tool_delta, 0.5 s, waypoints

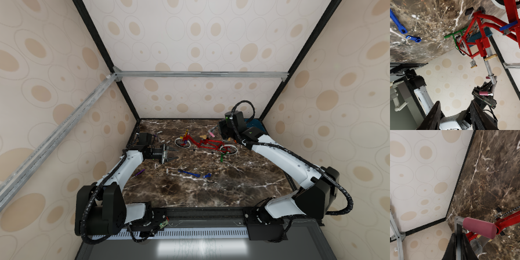R 147 509 465, -25 56 79, 29 82 -49, 9. L -97 601 328, 89 41 20, 1 -45 89, 37. Camera 793, 1 76 65, 100 -1 0

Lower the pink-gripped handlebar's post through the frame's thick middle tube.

R497507507500500499491 L500500500500500500501
